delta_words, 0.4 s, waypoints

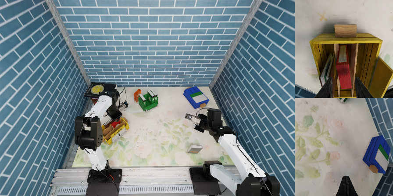R 315 730 426, -24 70 68, 41 -56 72, 0. L -216 780 461, 1 100 0, 72 -1 -69, 36. Camera 895, 1 76 65, 100 -1 0

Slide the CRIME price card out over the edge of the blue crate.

R up 1 away 1 tipaway 0 open 1 L up 15 near 5 tipaway 1 close 1
